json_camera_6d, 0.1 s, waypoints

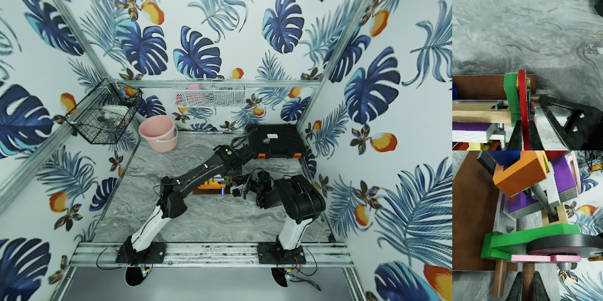R 51 155 832, -79 -24 57, 0 -92 -39, 12. L 20 108 770, -3 28 96, 100 3 2, 8. Camera 808, 0 -63 -78
{"right": {"position": [0.051, 0.155, 0.832], "rotation": [-0.618, 0.305, -0.724, 0.001, -0.921, -0.389], "gripper": 0.012}, "left": {"position": [0.020, 0.108, 0.770], "rotation": [0.020, -0.958, 0.286, 0.999, 0.028, 0.022], "gripper": 0.008}}

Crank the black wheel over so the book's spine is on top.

{"right": {"position": [0.054, 0.160, 0.837], "rotation": [-0.629, 0.285, -0.723, 0.003, -0.929, -0.369], "gripper": 0.000}, "left": {"position": [0.021, 0.104, 0.775], "rotation": [-0.006, -0.960, 0.281, 1.000, 0.002, 0.026], "gripper": 0.005}}
